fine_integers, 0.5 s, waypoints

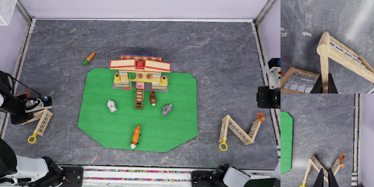R 268 -410 197, 41 0 -91, 1 -100 0, 9. L 224 428 54, 0 0 -100, -93 -36 0, 8. Camera -1 -28 863, 38 3 -93, 3 -100 -2
26787,-41020,19743,30709,103,6527,876,22378,42826,5421,-25849,17804,-6,776

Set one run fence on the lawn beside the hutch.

26778,-41006,19728,30718,104,6523,880,25390,38503,11154,-29031,12021,22,0
